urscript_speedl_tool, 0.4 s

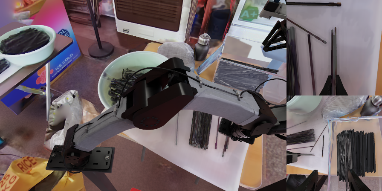R 411 353 499, -54 84 10, 44 18 88, 50. L 295 555 291, 18 89 43, 90 3 -44, 9. Camera 574, -2 78 63, 100 3 0

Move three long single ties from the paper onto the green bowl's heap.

speedl(in_tool([0.000, 0.000, 0.000, 0.00, 0.00, 0.00]), a=5) # right
rq_move(116) # right
speedl(in_tool([0.012, -0.017, -0.029, 0.00, -0.01, 0.00]), a=5) # left
rq_move(255) # left
